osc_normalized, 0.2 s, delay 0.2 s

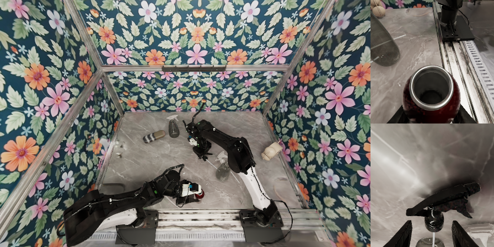R 338 -42 46, -13 -13 -98, 68 -73 1, 49. L 87 14 108, -4 -87 -48, -100 5 -2, 48. Camera -113 69 903, 64 0 -77, -1 -100 0

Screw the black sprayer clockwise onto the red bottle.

[-0.003, -0.016, -0.008, 0.002, -0.014, 0.000, -0.08, 0.000, 0.000, 0.000, 0.000, 0.000, 0.000, 0.19]
